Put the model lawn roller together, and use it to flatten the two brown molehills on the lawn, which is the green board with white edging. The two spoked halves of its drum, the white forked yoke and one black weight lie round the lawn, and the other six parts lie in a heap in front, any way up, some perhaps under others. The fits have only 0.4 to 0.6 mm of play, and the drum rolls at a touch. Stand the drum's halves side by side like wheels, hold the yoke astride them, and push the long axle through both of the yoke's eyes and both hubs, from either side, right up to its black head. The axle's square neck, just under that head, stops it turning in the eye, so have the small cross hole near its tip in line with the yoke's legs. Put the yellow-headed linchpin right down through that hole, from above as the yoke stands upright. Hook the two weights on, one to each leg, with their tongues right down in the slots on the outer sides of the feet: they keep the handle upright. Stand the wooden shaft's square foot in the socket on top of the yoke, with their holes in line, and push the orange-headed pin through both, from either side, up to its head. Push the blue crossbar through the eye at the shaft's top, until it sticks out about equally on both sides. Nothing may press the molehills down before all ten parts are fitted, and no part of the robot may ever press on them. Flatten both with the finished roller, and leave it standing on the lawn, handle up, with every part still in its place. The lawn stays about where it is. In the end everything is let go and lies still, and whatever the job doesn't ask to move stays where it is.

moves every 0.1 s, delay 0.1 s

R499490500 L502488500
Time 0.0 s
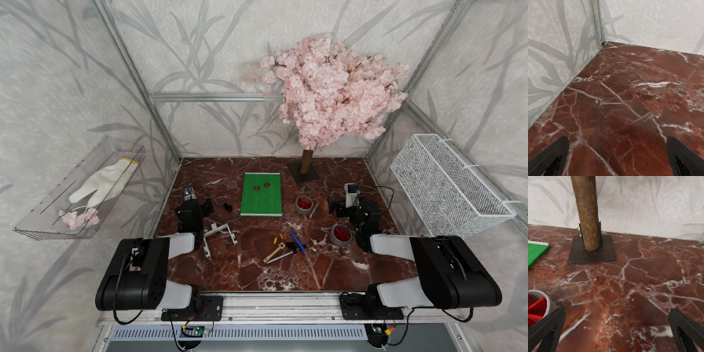C551 R580671358489533594599497513095 L419676354465542584593504537096

R499480500501500500500 L503476500501500500500
R497473496498500501500 L518468494497503497500
R495468494495501502500 L532464491494506494500
R490477484485502504500 L552474481486510491500
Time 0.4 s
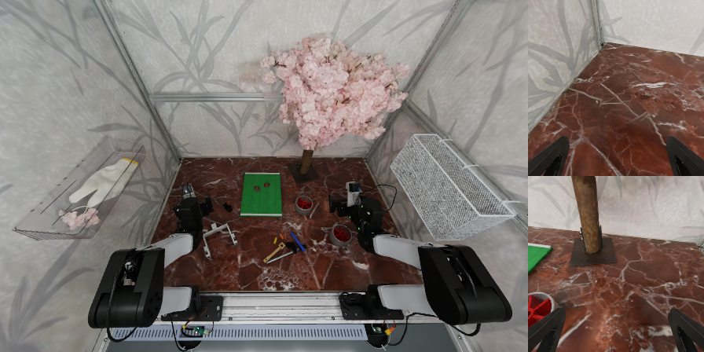C551 R579662357489533594599497513095 L425665353471543585595502532096

R485491475476502505500 L562489470479511489500
R481503461468503506500 L567501462475510490500
R480511451463504506500 L566505458474508491500
R477513438460505506500 L563504456476506492500
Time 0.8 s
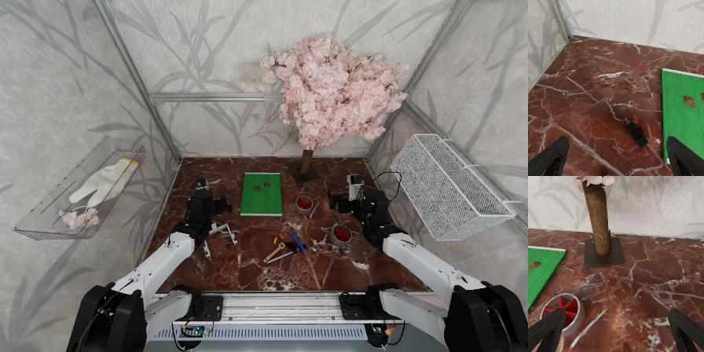C551 R573655351486548587599505513095 L448661347489558580599496516096

R476510429458506506500 L561499457478504492500
R477508425457506506500 L559496458480503493500
R479507424457507506500 L559495460481502494500
R488509435466508503500 L558496461481502494500
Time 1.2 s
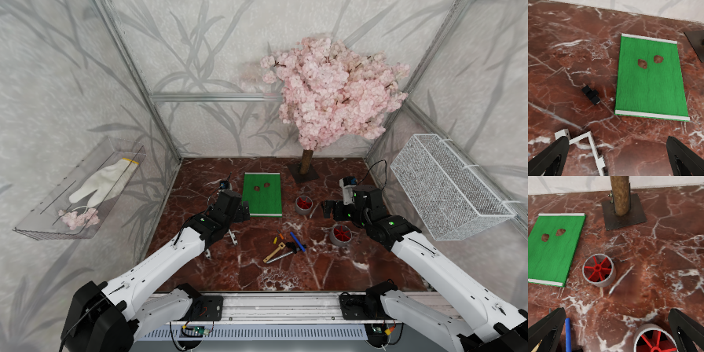C551 R561653333481573565598517510095 L472659335505573568599489505096

R494510446474507501500 L558495462481503494500
R503511464483507498500 L555494465483502494500
R506504479491506498500 L554493466484502494500
R506498490496504499500 L541495472488500496500
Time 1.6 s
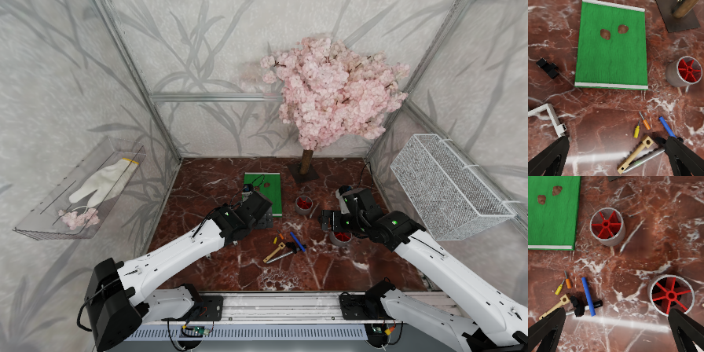C551 R559657321483585549598519502095 L493656325514582555599483499096

R504494495 L530496478492498498500
R502493497 L513498487495497500500
R502492498 L504499493497497500500
R501494499 L498498498498497501500
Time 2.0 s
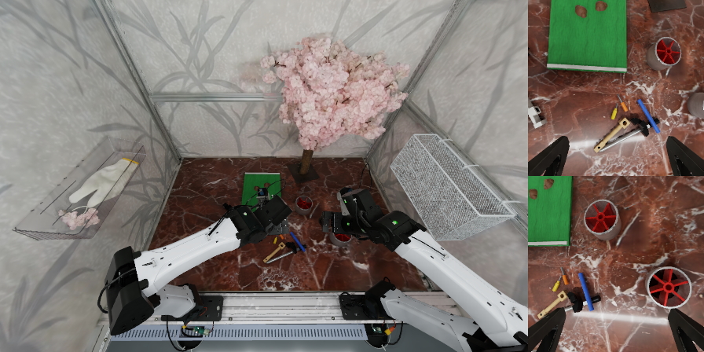C551 R560656320483586548598519500095 L502656319517585550598481500096

R501497499 L498497499
L499497500
L500497500
L500498500
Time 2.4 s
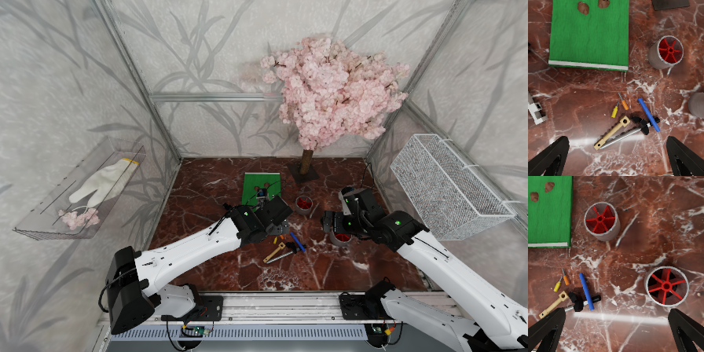C551 R560655320484586548598518500095 L502655319516586549598481501096

hold
hold
hold
hold
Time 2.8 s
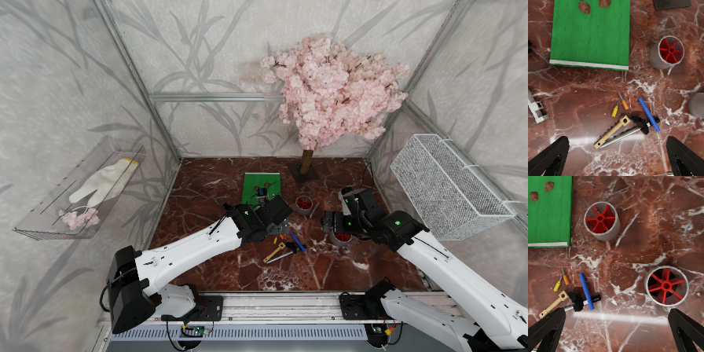C551 R560655320484586548598518500095 L501655319515586549598482502096

hold
R496504510498503501500
R493509519495506502500
R488516533487515505500
R485521542480523507500
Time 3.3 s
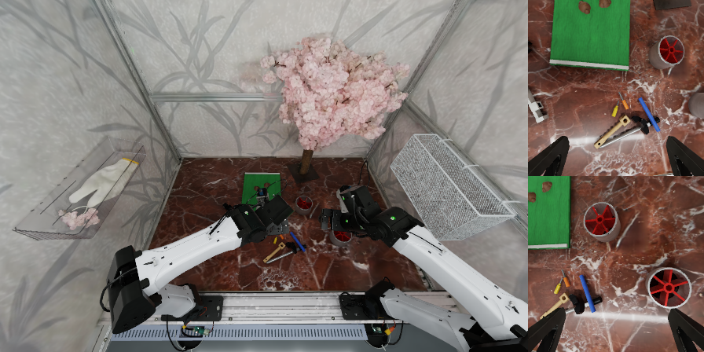C551 R558658324486589544598518495095 L501655319515586549598482502096

R482523548476530510500
R481526547473533512500
R482528542471535512500
R483530539468536512500
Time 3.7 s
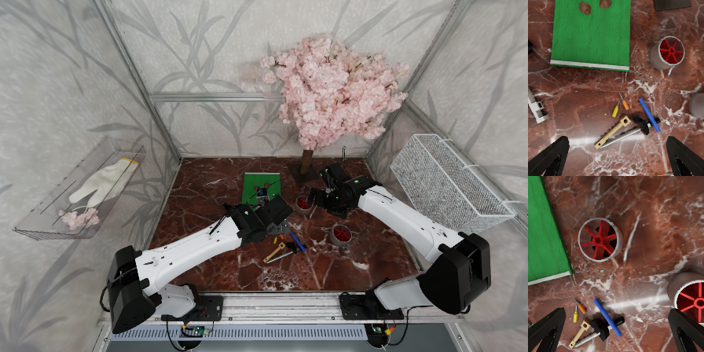C551 R551664343489596527590521462095 L501655319515586549598482502096

R485529532466537512500
R487528526464538512500
R490526514464536511500
R493524505464534510500
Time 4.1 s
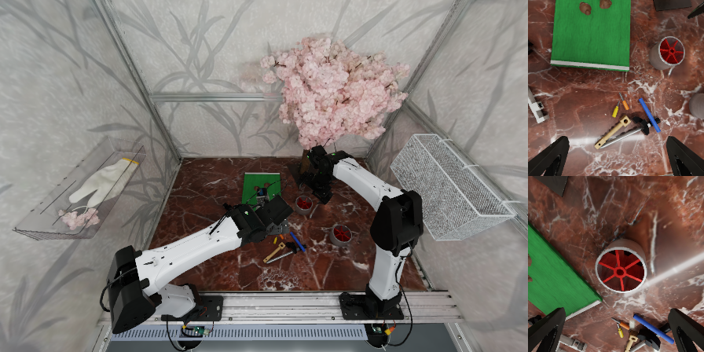C551 R544672362482598505565516426095 L501655319515586549598482502096

R497526492470525507500
R500528486477516505500
R502522481483509502500
R502515485488505502500
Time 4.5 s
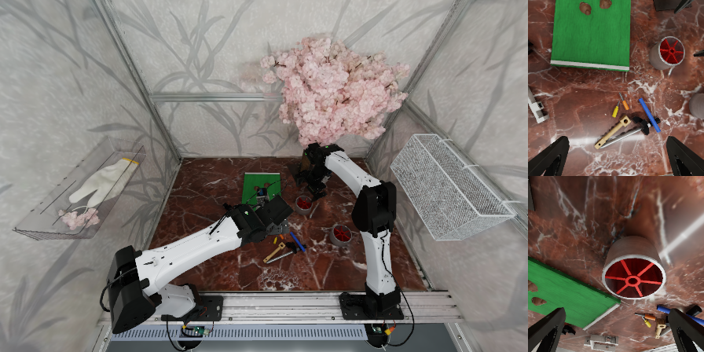C551 R543676363477597494553507415095 L501655319515586549598482502096

R504513486490504501500
R505513487490503500500
R505514487490502500500
R505513487491502500500
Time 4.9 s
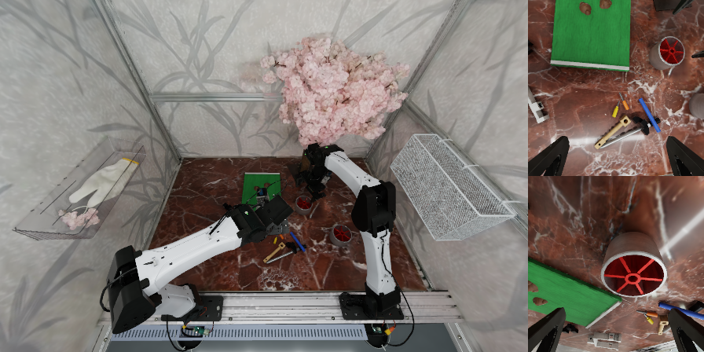C551 R542676362476597493551506414095 L501655319515586549598482502096

R505512489492501500500
R504509492494501500500
R502505495497500500500
R501502497
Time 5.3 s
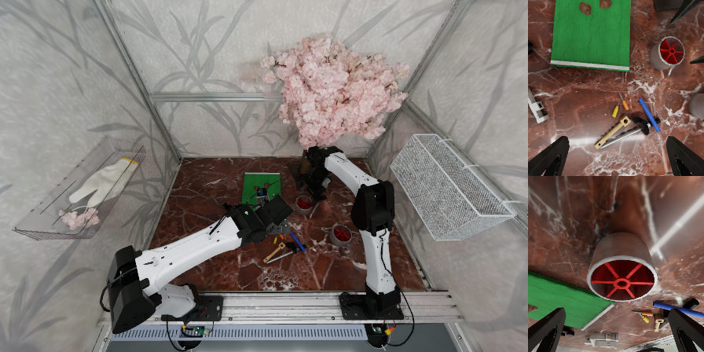C551 R544680359476596486550500413095 L501655319515586549598482502096

hold
R499498501
R499497501
R499497501
R499497501
R499497501
R500497501
R500498501
R500498501
R499512500
R498525499501499499500
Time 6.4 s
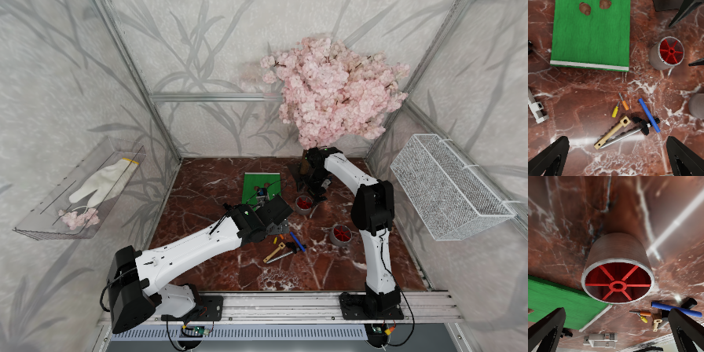C551 R544681359476596486550499413095 L501655319515586549598482502096

R498533500
R497532504
R496526508504499501500
R496523507503499500500
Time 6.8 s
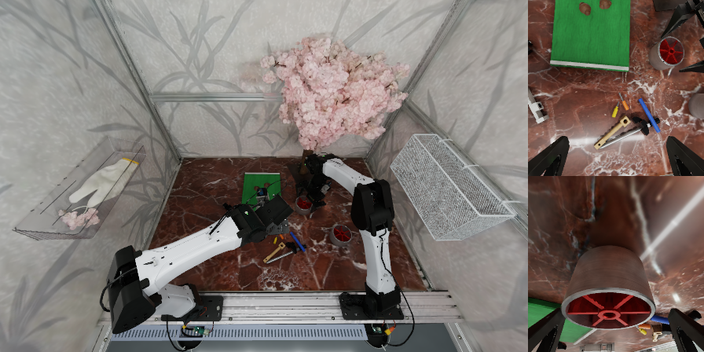C551 R544690357476596484550498413095 L501655319515586549598482502096

R496518507
R497518504
R498517501
R499514499
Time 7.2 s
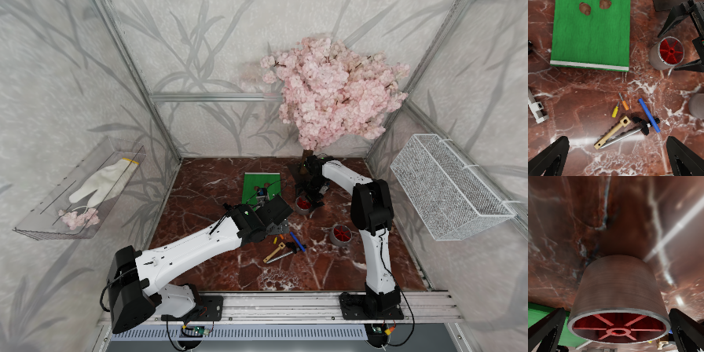C551 R544692359476596487550501413095 L501655319515586549598482502096

R499512499
R499511499
R499511498
R499511498
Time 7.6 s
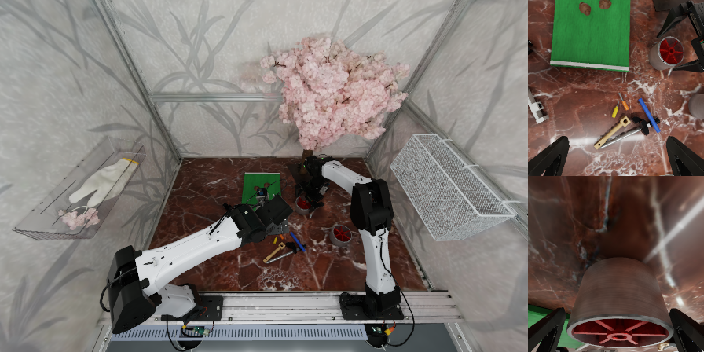C551 R544693359476596487550501413095 L501655319515586549598482502096

R499510498
R498507499
R499503500
hold
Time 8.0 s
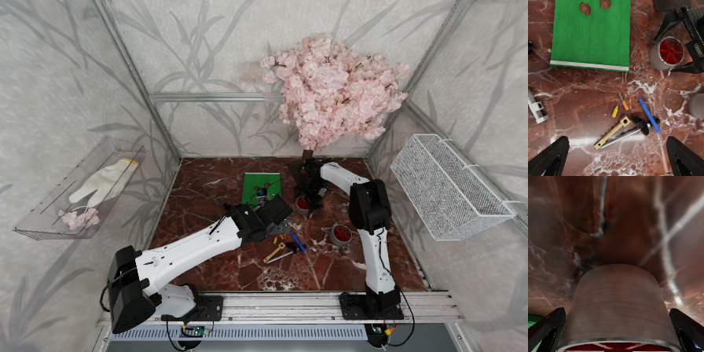C551 R543695359476596485551500414095 L501655319515586549598482502096

hold
hold
R502499500500501500460
R503500501500501500460
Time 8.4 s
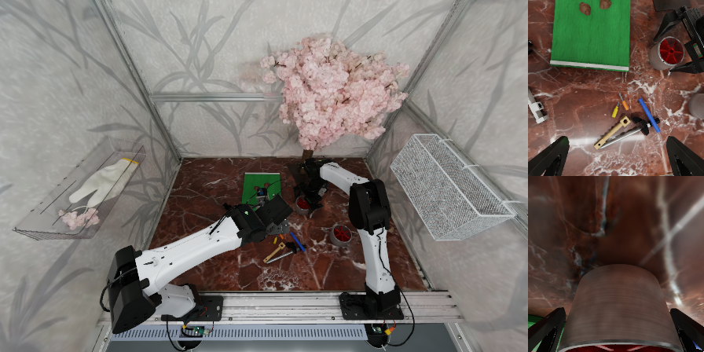C551 R543695359476596485551499414079 L501655319515586549598482502096

R503499501500501501460
R503500501500501501460
R503500501500501501460
R502499501
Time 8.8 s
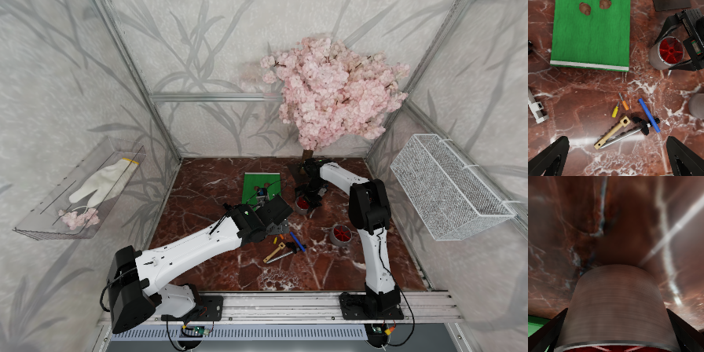C551 R543695358477596485551499414080 L501655319515586549598482502096

R502489500
R502479500
R502471500
R502462500
R501465502
R501471502
R501477500
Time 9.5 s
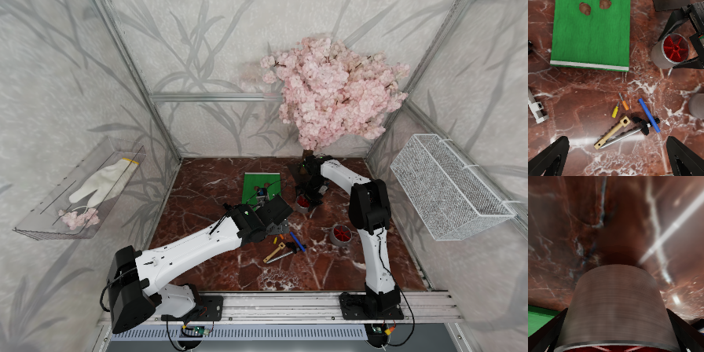C551 R544691358477596484551497414080 L501655319515586549598482502096

R501478502
R500478504503501501490
R500479504503501501490
R500481504504501501490
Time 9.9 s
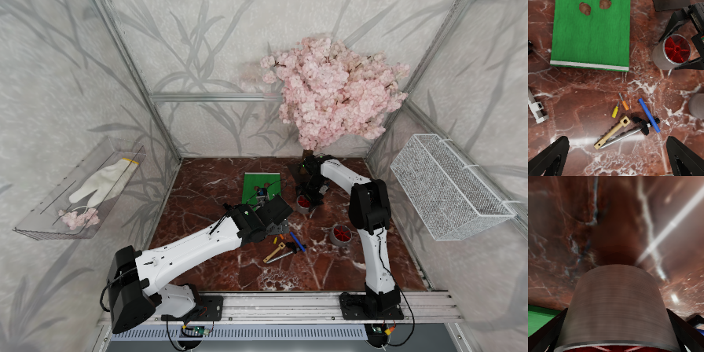C551 R544690358478596483551497414080 L501655319515586549598482502096

R500485502503501501490
R500488501
R500493501
R500498501
